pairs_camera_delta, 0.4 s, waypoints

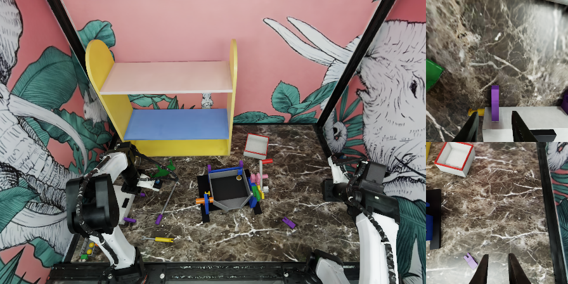R 392 150 730, 1 1 100, 100 -1 -1, 20. L -314 205 902, 1 64 77, -13 76 -63, 36. Camera 878, 0 -64 -77

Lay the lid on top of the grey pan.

R: position x=+0 y=-2 z=-1 rotation rx=+0.4 ry=+0.1 rz=+0.1 grip=-1 | L: position x=-1 y=+27 z=+30 rotation rx=+0.3 ry=-0.2 rz=-0.2 grip=+1
